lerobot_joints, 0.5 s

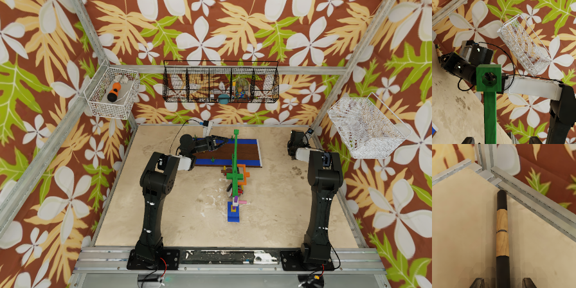R joints -6 135 89 10 34 24, 581 -452 30, 61 -62 -49, -72 -70 0, 28. L joints -16 128 74 73 63 -73, 457 15 204, 17 -97 15, -57 3 82, 42. Camera -109 64 874, 63 0 -78, 0 -100 1
{"right_j1.pos": -5.6, "right_j2.pos": 135.3, "right_j3.pos": 88.9, "right_j4.pos": 10.2, "right_j5.pos": 33.7, "right_j6.pos": 23.8, "right_grip.pos": 31, "left_j1.pos": -16.2, "left_j2.pos": 128.0, "left_j3.pos": 74.1, "left_j4.pos": 73.1, "left_j5.pos": 62.8, "left_j6.pos": -72.6, "left_grip.pos": 45}

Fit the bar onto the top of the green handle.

{"right_j1.pos": -6.3, "right_j2.pos": 139.0, "right_j3.pos": 91.9, "right_j4.pos": 10.5, "right_j5.pos": 31.8, "right_j6.pos": 23.0, "right_grip.pos": 31, "left_j1.pos": -16.2, "left_j2.pos": 128.0, "left_j3.pos": 74.1, "left_j4.pos": 73.0, "left_j5.pos": 62.8, "left_j6.pos": -72.6, "left_grip.pos": 46}
